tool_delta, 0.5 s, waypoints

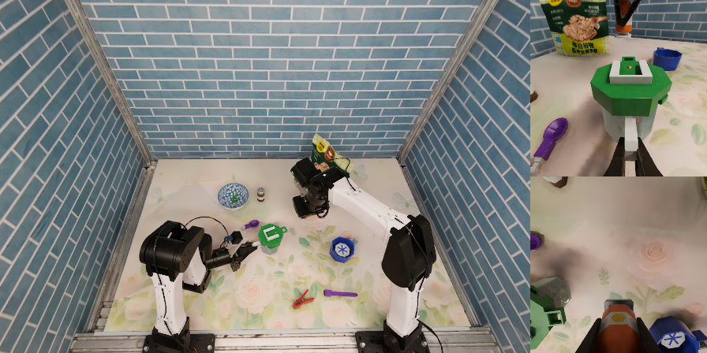R 142 780 487, -8 97 25, 95 0 31, 30. L -31 865 399, 90 19 40, 41 -2 -91, 10. Camera 916, 1 77 63, 100 -1 0

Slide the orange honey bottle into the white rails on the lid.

R485414482503498488489 L500500500500500500494
